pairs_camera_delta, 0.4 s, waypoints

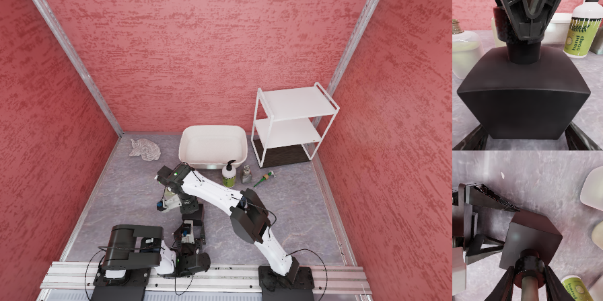R -145 233 815, -1 61 79, -27 -76 59, 33. L -144 323 865, 5 -62 78, 100 3 -4, 80. Camera 898, 0 -64 -77

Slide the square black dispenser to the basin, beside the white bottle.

R: position x=+1 y=+12 z=+14 rotation rx=-1.0 ry=-4.7 rz=-6.4 grip=-10 | L: position x=+0 y=+0 z=+0 rotation rx=-0.3 ry=+0.2 rz=+0.3 grip=-41
